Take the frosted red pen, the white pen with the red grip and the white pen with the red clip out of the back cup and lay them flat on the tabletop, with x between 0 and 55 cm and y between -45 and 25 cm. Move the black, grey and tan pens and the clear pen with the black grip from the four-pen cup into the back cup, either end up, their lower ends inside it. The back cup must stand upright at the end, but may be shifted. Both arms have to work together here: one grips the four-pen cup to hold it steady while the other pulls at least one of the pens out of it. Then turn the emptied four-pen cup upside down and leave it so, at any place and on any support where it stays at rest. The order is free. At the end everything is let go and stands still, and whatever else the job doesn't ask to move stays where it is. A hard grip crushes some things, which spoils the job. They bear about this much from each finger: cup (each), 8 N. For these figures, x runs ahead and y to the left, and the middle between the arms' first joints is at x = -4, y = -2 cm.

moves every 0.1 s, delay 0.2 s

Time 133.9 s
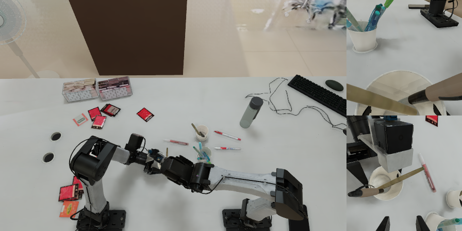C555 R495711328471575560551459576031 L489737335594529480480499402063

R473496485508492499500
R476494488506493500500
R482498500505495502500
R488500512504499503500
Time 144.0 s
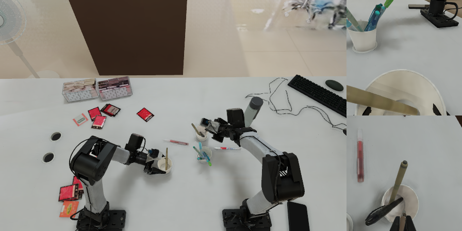C555 R537719377444567548534465588008 L489737335594530480480499402063

R498508496497498502500
R498508496497498502500
R499508496497498502500
R499506497497499502500
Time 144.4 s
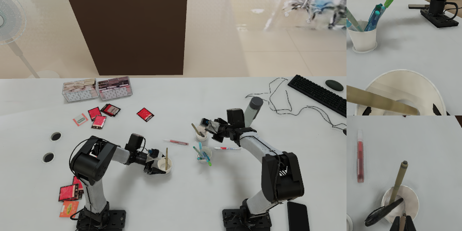C555 R537719377443567548534466588008 L489737335594530480480499402063

R499502498
hold
hold
hold
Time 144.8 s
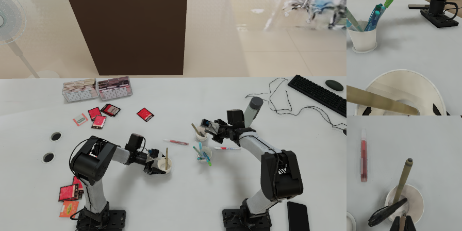C555 R537721376442567546533468589008 L489737335594530480480499402063

hold
R500500500500500499524
R500500500500500499524
R500499500500500499515
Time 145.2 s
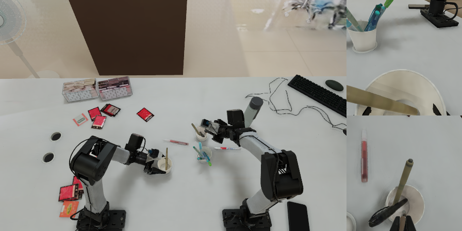C555 R537721376441567545533469589012 L489737335594530480480499402063

hold
R504486493
R508471487
R498466482495501500500
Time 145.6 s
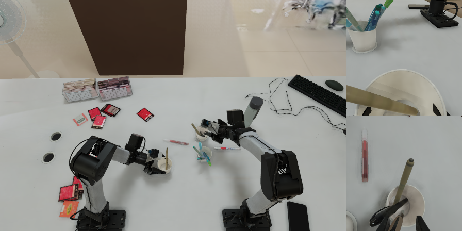C555 R537721376441568545533469589031 L489737335594530480480499402063

R487464482491503501500
R473476483484504501500
R465491480477506501500
R463500479473508500500
